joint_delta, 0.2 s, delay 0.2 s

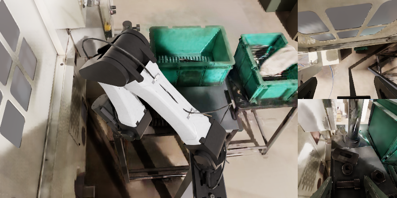R joints -28 141 33 66 54 36, 233 -470 78, 2 -92 -40, -100 -2 0, 52. L joints 12 76 98 -84 6 11, 272 232 471, 49 -1 -87, -1 -100 0, 92. Camera 157 5 776, -1 -54 -84, -100 0 1

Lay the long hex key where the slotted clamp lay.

R513453484470518521501
